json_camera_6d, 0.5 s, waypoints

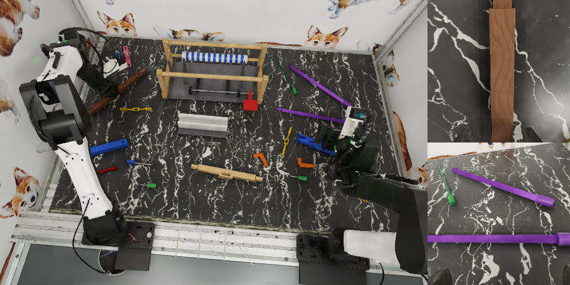R 387 -51 811, 12 -63 77, 99 16 -2, 91. L -368 -189 920, 16 20 97, 74 63 -26, 44. Camera 801, 1 -40 -92
{"right": {"position": [0.387, -0.051, 0.811], "rotation": [0.111, -0.760, -0.641, 0.986, 0.164, -0.023], "gripper": 0.091}, "left": {"position": [-0.368, -0.189, 0.920], "rotation": [0.656, -0.753, 0.049, 0.737, 0.625, -0.257], "gripper": 0.044}}

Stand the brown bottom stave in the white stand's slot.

{"right": {"position": [0.387, -0.051, 0.811], "rotation": [0.111, -0.760, -0.641, 0.986, 0.164, -0.024], "gripper": 0.091}, "left": {"position": [-0.365, -0.186, 0.927], "rotation": [0.649, -0.759, 0.053, 0.743, 0.617, -0.260], "gripper": 0.038}}
